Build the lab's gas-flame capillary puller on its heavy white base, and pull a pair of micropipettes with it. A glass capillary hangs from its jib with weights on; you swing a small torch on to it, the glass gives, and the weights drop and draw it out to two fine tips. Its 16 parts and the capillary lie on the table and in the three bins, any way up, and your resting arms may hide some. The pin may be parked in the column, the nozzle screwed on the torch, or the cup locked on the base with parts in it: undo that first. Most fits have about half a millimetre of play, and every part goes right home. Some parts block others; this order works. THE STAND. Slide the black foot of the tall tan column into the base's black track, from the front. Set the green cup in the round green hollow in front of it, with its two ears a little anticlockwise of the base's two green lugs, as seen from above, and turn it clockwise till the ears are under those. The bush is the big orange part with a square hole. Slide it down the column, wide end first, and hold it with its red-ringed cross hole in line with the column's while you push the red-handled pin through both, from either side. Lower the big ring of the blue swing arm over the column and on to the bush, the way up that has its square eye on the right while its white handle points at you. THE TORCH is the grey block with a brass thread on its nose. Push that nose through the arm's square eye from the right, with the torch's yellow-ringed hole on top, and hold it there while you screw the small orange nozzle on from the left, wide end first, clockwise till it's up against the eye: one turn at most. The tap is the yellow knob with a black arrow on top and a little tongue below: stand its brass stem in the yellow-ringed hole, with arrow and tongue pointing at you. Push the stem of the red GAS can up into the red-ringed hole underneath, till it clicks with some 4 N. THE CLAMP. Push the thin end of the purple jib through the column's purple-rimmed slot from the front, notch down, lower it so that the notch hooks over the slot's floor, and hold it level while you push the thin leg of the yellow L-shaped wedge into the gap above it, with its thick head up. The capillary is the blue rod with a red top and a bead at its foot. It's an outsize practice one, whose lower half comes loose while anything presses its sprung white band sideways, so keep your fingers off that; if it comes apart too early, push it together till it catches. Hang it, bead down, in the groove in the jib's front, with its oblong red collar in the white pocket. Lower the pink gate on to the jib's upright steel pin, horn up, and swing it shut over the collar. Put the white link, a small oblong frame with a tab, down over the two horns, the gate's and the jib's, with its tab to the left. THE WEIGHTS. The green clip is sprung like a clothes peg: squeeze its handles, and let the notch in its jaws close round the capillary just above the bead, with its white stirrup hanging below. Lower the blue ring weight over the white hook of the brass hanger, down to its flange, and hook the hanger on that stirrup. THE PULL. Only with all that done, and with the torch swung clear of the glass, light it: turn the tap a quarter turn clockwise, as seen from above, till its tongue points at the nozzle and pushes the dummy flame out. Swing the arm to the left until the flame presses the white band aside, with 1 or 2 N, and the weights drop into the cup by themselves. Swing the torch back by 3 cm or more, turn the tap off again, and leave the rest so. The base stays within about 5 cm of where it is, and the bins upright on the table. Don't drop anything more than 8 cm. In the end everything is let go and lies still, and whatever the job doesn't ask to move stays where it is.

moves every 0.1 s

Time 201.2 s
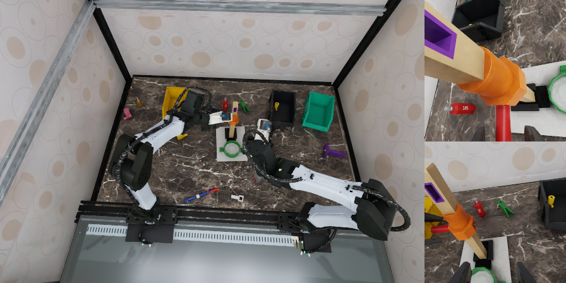C562 R535696358496537593598519497041 L506707378572562532501545411037

R552528483489527504500 L471474486503501499500
R551526483489527504500 L476479487503502498500
R551523483490527504500 L486489488502503499500
R550518484491527505500 L495501488499504500500
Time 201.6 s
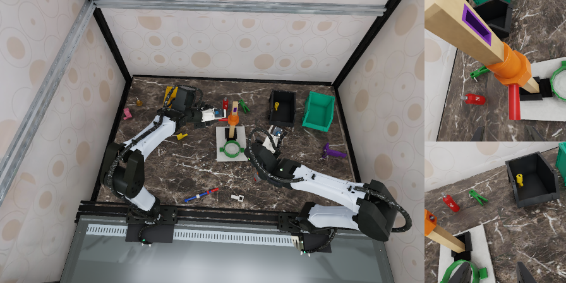C562 R545703353512548587593524474041 L500699377572559536503549413037

R551516484491527505500 L497506489498503500500
R550516484491527504500 L498505490499503500500
R549516483491527503500 L498504491499503499500
R548517483490526502500 L498501493
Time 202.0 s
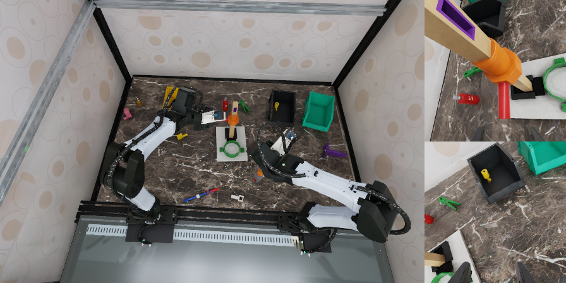C562 R556707351527556578581530450041 L500702375572561533501546411037

R548519482489526502500 L498497496
R547520481488525502500 L498495499
R545520480488524503500 L499497500
R544520479487523503500
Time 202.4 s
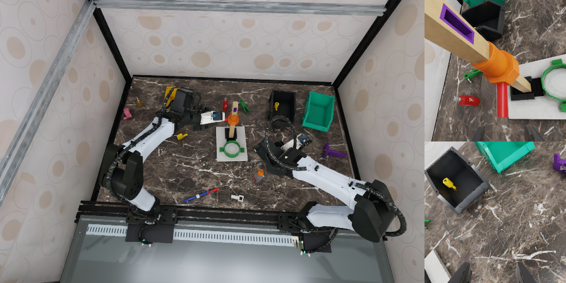C562 R568711349541564565564531429041 L499701375574559532501547412037

R543520479487522503500
R542520479486522503500
R540520478485521503500
R540520477485521504500
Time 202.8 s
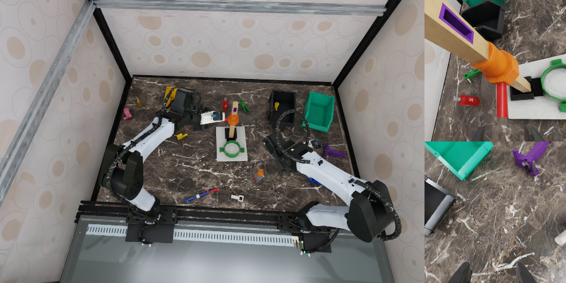C562 R579716347549572549543529414041 L499701375574559532500547412037

R539519476485521504500
R539519475485522504500
R538519474485522504500
R533518470485523503500
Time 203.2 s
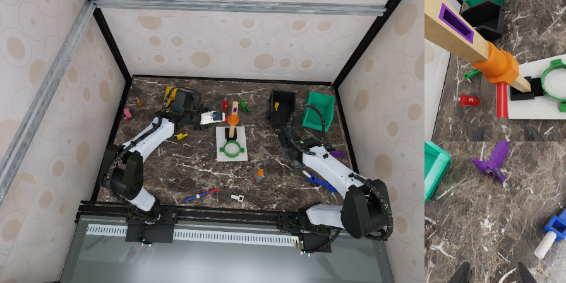C562 R591721344552580531518525405041 L499701375574559532500547412037

R528517467486524503500
R524517464486524502500
R524517462485524502500
R524516461485524503500
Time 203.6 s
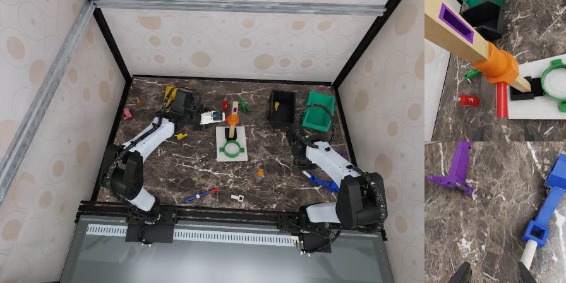C562 R598726339552584513493519402041 L499701375574559532500547412037

R523516461484524503500
R520514462485522503500
R517512463485519502500
R514509465486516502500
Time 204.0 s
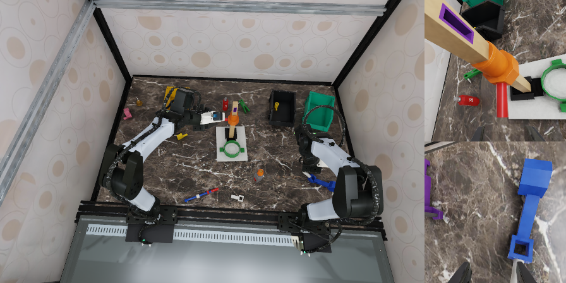C562 R604731334549587497471513405041 L499701375574559532501547412037

R509505469487511501500
R507504471487509501500
R506503472487508500500
R508503471486508500500
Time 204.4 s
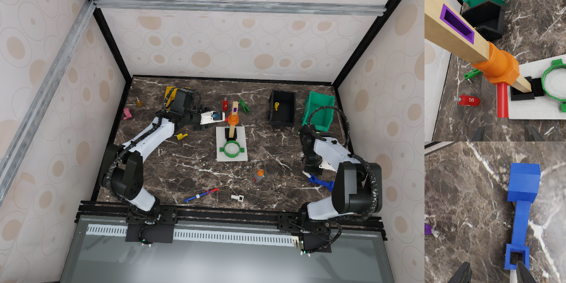C562 R607733332547588490462510408041 L499701375574559532501547412037

R508503470486508500500
R508502470486507500500
R507502470486507500500
R505501472487506500500
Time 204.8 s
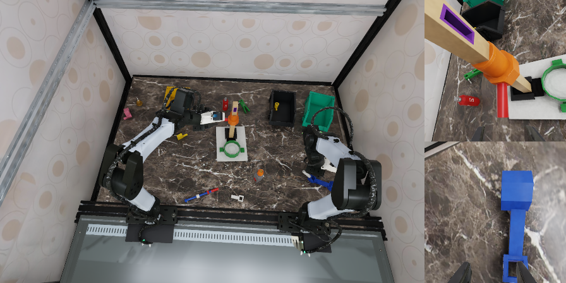C562 R609735331545588485456508410041 L499701375574559532501547412037

R503499474487504500500
R501498475488502500500
R500497476488502500500
R500497475488501500500
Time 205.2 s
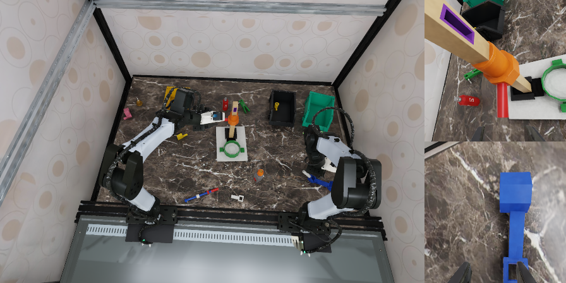C562 R610735330545588484455507411041 L499701375574559532501547412037

R500497475488501500500
R500497476489501500500
R500498479490501500500
R500498483492501500500
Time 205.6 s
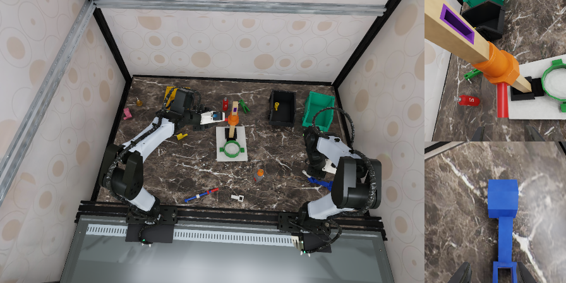C562 R609734327544587479454502411041 L499701375574559532501547412037

R500499487494500500500
R500499492496500500500
R500500495
R501500498
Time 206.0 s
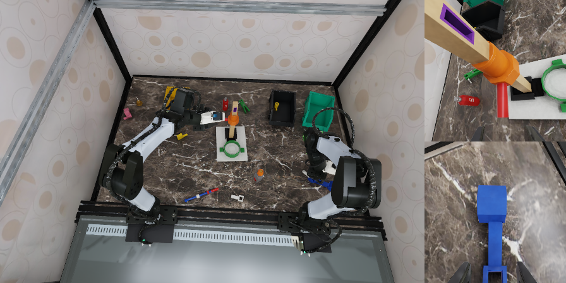C562 R609734325544586475453498412041 L499701375574559532501547412037

R501501499
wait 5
R503505502
R505509502501499499500
R507512501
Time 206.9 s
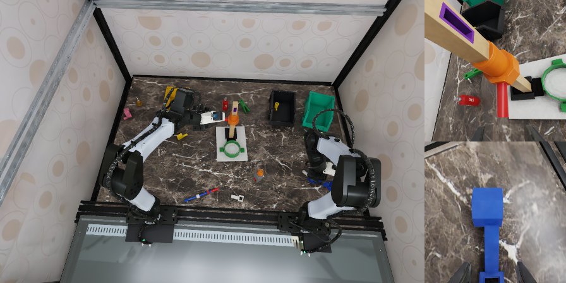C562 R610736323543586473452496412041 L499701375574559532501547412037

R508513502
R509511503
R509511504502498499500
R508509504502498499500
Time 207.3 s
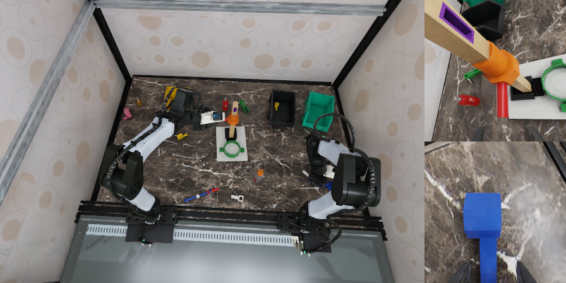C562 R612740321543586472452496412041 L499701375574559532501547412037

R507509504
R505505505502498499500
R505505505502498499500
R506505506502498499500
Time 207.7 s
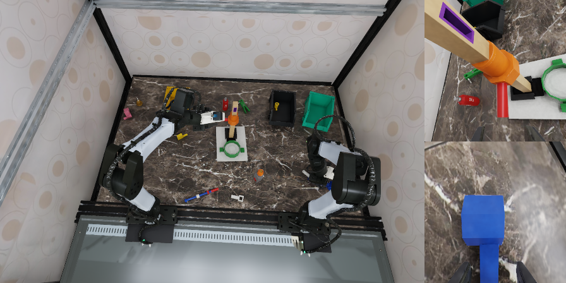C562 R613742321543586473453496412041 L499701375574559532501547412037

R506506503
R506507501
R505505501501499498500
R504503503
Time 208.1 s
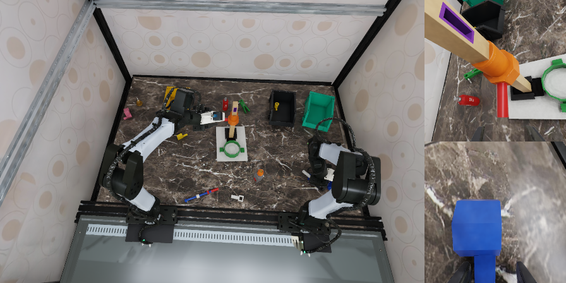C562 R614744320542586472452495412041 L499701375574559532501547412037

R504501505
R503500505
R503500505
R503500504
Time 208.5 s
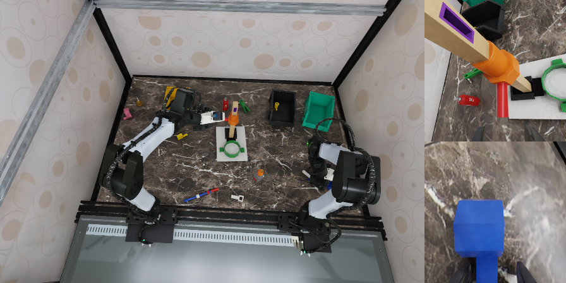C562 R614744320543586472453495412041 L499701375574559532501547412037

R503499504
R502499504
R502500503
R501500502
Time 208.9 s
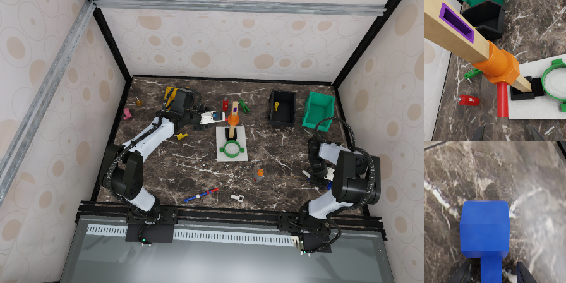C562 R615744321544586473453497412041 L499701375574559532501547412037

hold
hold
hold
R500499500500500500460
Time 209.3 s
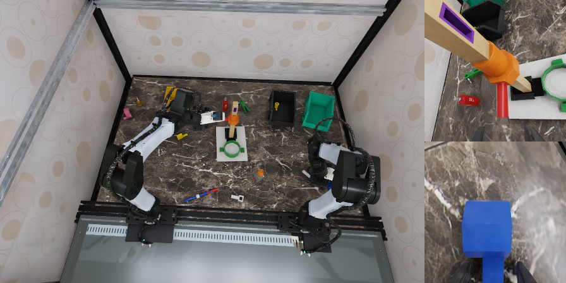C562 R615744321544586474453497412030 L499701375574559532501547412037

R500500500500500500460
R500500500500500500482
R500500500500500501485
R500500500500500501485
R500500500500500501485
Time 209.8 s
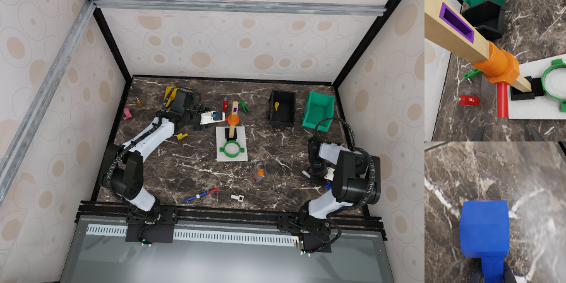C562 R615744321544586473453497412016 L499701375574559532501547412037

hold
hold
hold
hold
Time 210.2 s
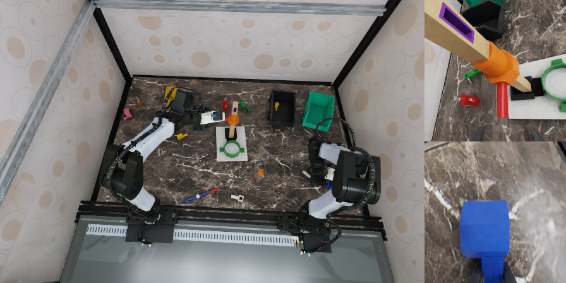C562 R615744321544586473453496412016 L499701375574559532501547412037

hold
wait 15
R499485498498499500490 L499498498497499499500
R499470495496498501490 L499497497494498498500
R500457491494497500490 L498495495491498497500
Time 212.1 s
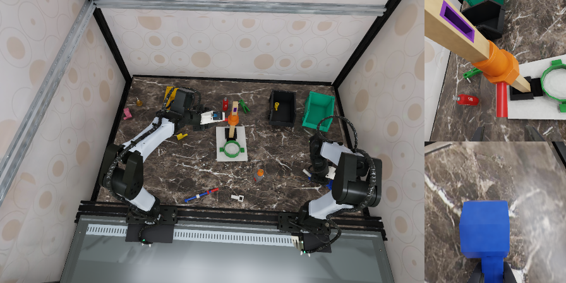C562 R614740322543587474453496412016 L499701374573560532502545411037

R502462489494497499490 L498494495491498497500
R502474494494493498490 L498490494488498496500
R502485501495490498490 L499485493486497494500
R503488511498487497490 L498477494482496491500
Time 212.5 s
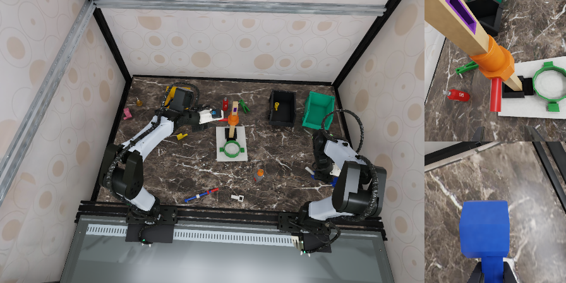C562 R614733321543587474458494410016 L498700373573562528506535407037

R504487519501485496490 L497473494479494489500
R504487526502480495490 L496470494477494488500
R504487533503477494490 L496470493476494488500
R504486536503474493490 L497470491475494488500
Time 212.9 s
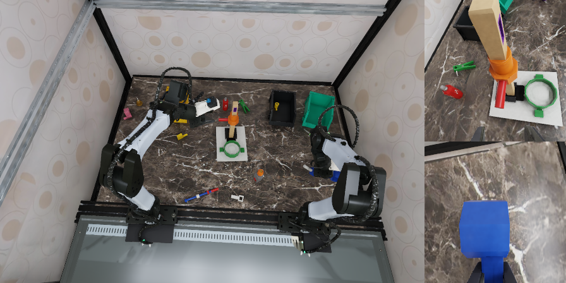C562 R612731327545588483475494403016 L496693374577560523517516403037

R504485538503473491490 L497471490474494488500
R503483538503472490490 L497471489473494488500
R503482539503472489490 L497471489473494488500
R502480539504473488490 L496470489474494488500
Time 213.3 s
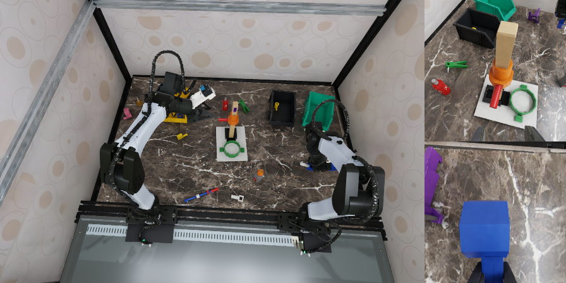C562 R610730336549587496501495400016 L494685374580557517526492404037

R501479540504473488490 L496470489474494487500
R499477540504473487490 L496471492479495488500
R498476540505474487490 L496472495483496490500
R496474540505474486490 L499479495488498493500
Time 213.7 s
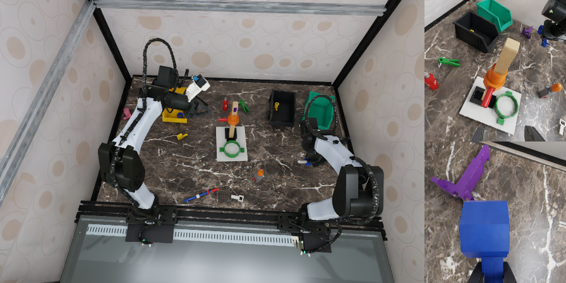C562 R607727344553585509528493404016 L493679374584553514532473409037

R495473540505475485490 L501484495492500494500
R493471541506475485490 L502489493495501496500
R492470540507476485490 L501491494497502496500
R491468539507476484490 L501491495498502497500
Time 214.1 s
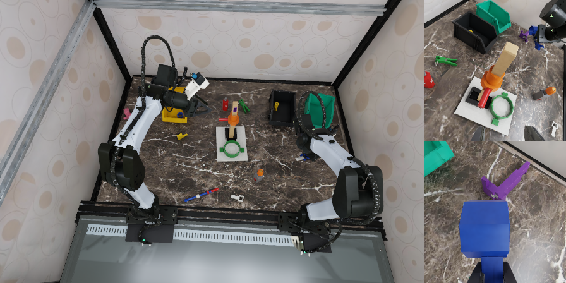C562 R603723352554581523552489415016 L493678374584552513533468411037

R489466539508476484490 L501491495498502497500
R488463540508477483490 L501491497499502497500
R486462540509477483490 L501493498
R485460539509478483490 L500497499
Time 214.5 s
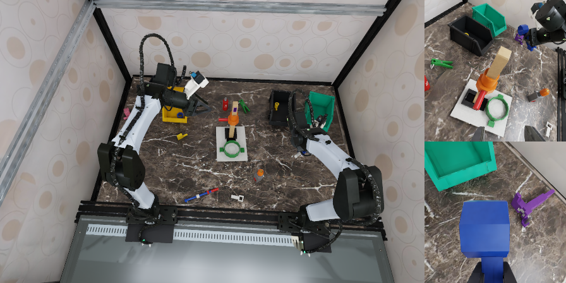C562 R597719360554576537571482431016 L493675373586550511531466411037

R483460537510479483490
R482457536510479482490
R481455535511480482490
R479453534512480482490
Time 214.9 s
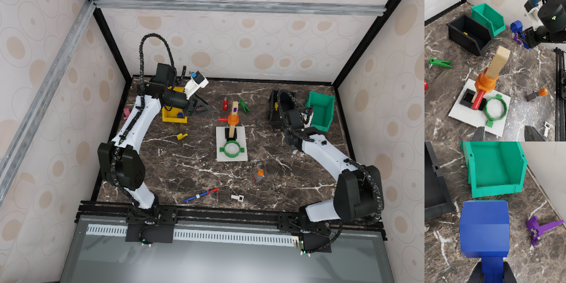C562 R590713367552569550583472452016 L493676373586550510530465411037

R478451533513481482490
R476449531513482482490
R475447529514482482490
R474445527514483482490
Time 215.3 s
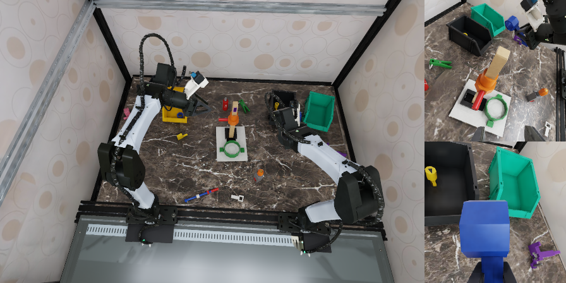C562 R582707372549561562587459472016 L493675373586550510530466411037

R474444525515484482490
R473442523515485482490
R472440522516485483490
R471438519516486483490
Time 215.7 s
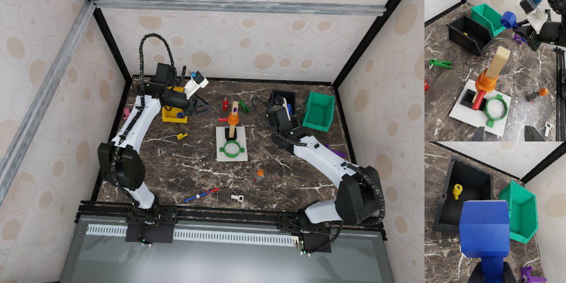C562 R572699377543552574583445490016 L493675373586550510530466411037

R470436516517486483490
R470435513518487483490
R470434510518488483490
R470432507518489483490
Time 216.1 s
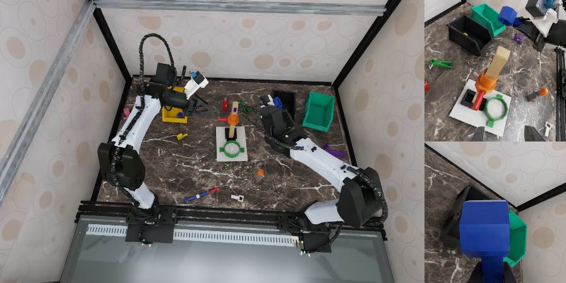C562 R562690379536541584571429504016 L493675373586550510530466411037

R470430505518490483490
R481440504517495490490
R482440501517496490490
R481438497517496490490
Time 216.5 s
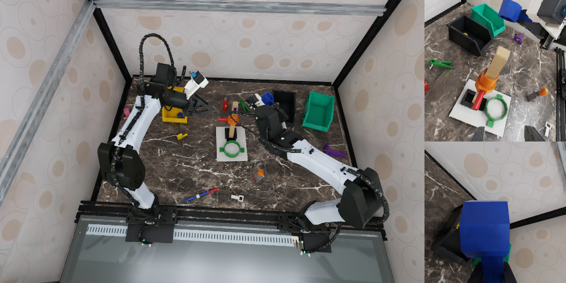C562 R553681379531531590556417509016 L493675373586550510530466411037

R483443497516497493490
R482439494517496493490
R482437492517496492490
R485441492516498494490
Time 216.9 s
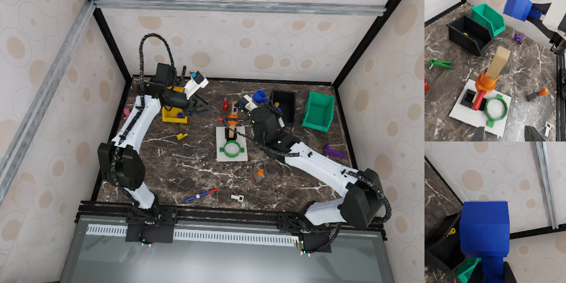C562 R545673377525522594541409511016 L493675373586550510530466411037

R483438490517497494490
R484437487517497494490
R486441487516498496490
R483442487516497495490
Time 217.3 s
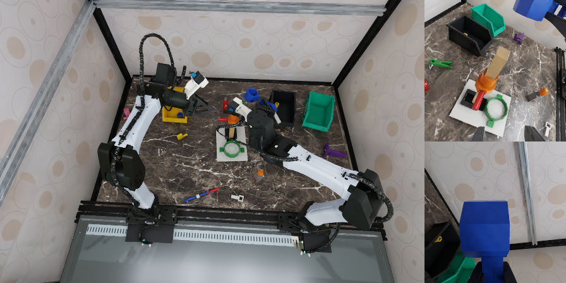C562 R538665374519514597525404509016 L493675373586550510530466411037

R481445488516496494490
R480462496514494491490
R481478505512494489490
R482493512510495489490
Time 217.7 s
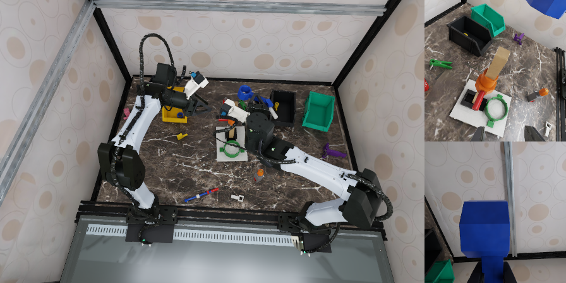C562 R531660373512505599509401504016 L493675373586549510530466411037

R481506513508495489490
R486511510506496493490
R493507507507498499490
R498497504508500504490
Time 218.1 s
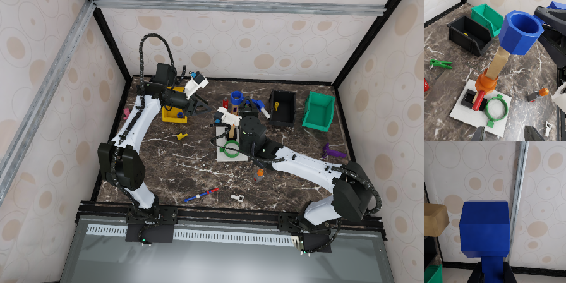C562 R526669376507505600493400506016 L493675373586549510530466411037

R500494503508501507490
R502495502507501508490
R503495501507501508490
R503496501506502508490
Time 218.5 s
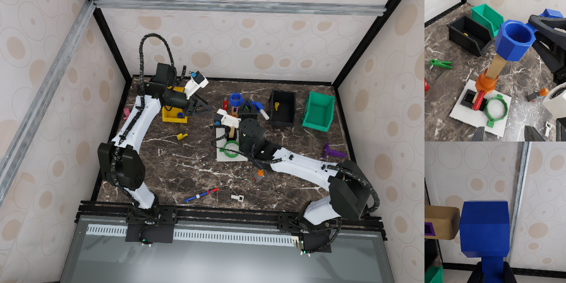C562 R526671377506504600493400505016 L493675373586549510530466411037

R502495501507502508490
R502494501507502508490
R502495501506501508490
R503495501506502507490
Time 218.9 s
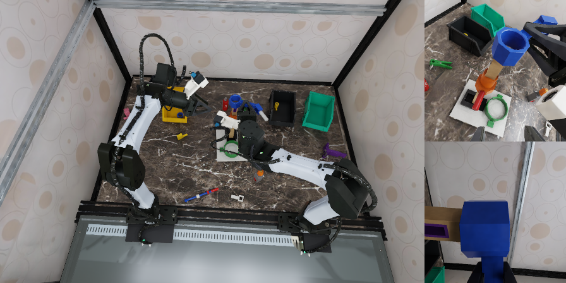C562 R526674377506504600492400505016 L493675373586549510530466411037

R503494500506502507490
R503492501506502507490
R502491500505502507490
R502491500505502507490
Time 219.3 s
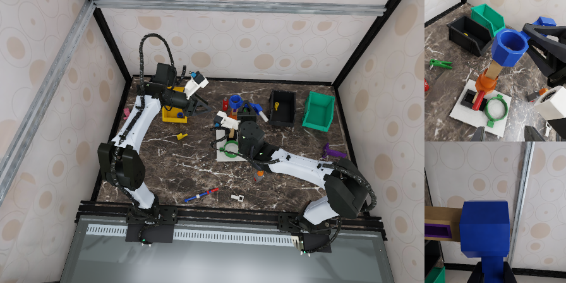C562 R526674377506504600493400504016 L493675373586549510530466411037

R502491500505501507490
R502491501505501507490
R502491500505501507490
R502491500505502507490
R502491500505501506490
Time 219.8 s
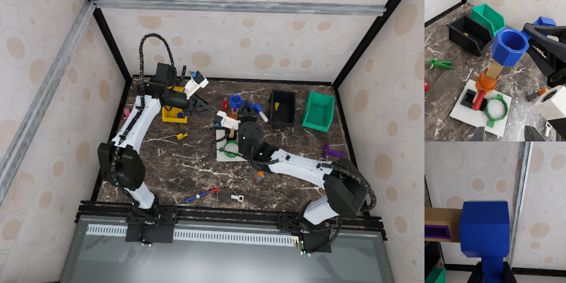C562 R526674377506503600495400503016 L493675373586550510530466411037

R502492500504501505490
R502493500503501504490
R502495500502501503490
R501497500
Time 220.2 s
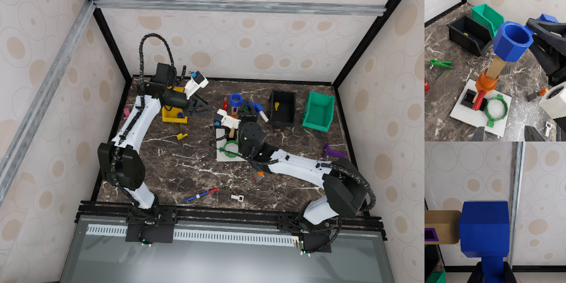C562 R526672377507500600499400500016 L493675373586550510530466411037

hold
hold
hold
hold
R499507501501499502490
